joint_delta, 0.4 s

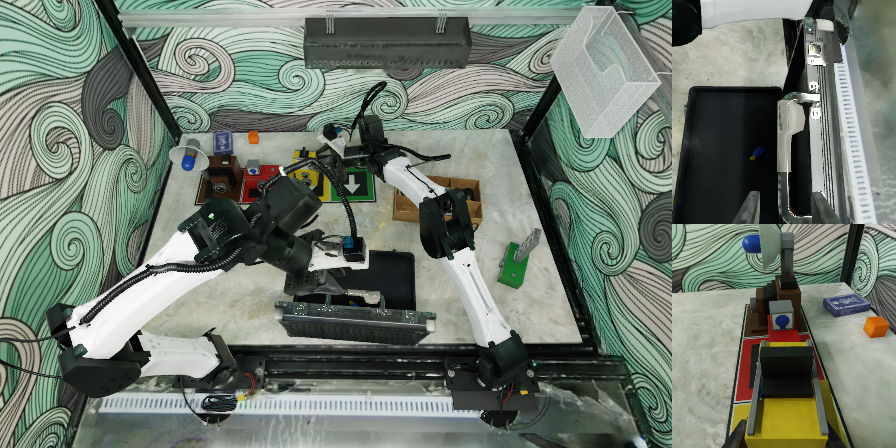R joints 25 158 138 -8 -58 -23, 540 108 115, 6 97 -25, 100 -7 -2, 34. L joints -54 72 87 -73 25 33, 107 38 295, -6 -63 -77, -100 8 2, 28. Camera -136 26 888, 52 2 -85, 1 -100 -2

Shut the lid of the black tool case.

R500521488539494499484 L480491441573484478499
